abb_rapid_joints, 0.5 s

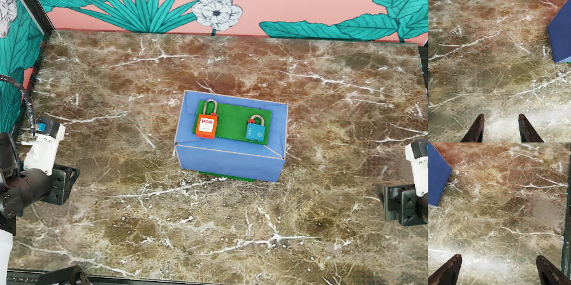R joints -17 50 48 -56 -16 -23, 228 -329 188, 57 10 -82, 17 -98 0, 80. L joints 18 51 50 -57 16 23, 229 331 192, 57 -10 -82, -17 -98 0, 39. Camera -3 3 873, 41 5 -91, 6 -100 -2
T_ROB_R: MoveAbsJ [-17.3,50.1,48.4,-56.0,-15.6,-23.0], vmax, fine, tool0;
T_ROB_R: g_MoveTo 80.0;
T_ROB_L: MoveAbsJ [17.7,51.0,49.9,-56.7,15.5,23.3], vmax, fine, tool0;
T_ROB_L: g_MoveTo 39.1;

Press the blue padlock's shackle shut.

Stop;
